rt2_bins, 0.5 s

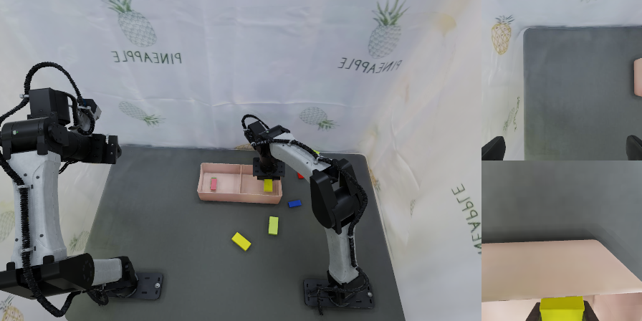R 353 -106 53, 6 -8 -100, -2 -100 8, 28. L 275 353 307, 46 -1 -89, -1 -100 1, 93. Camera -117 -14 926, 52 1 -85, 4 -100 2

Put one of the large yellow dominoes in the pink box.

0 126 127 119 126 130 129 255 128 128 128 128 128 128 0
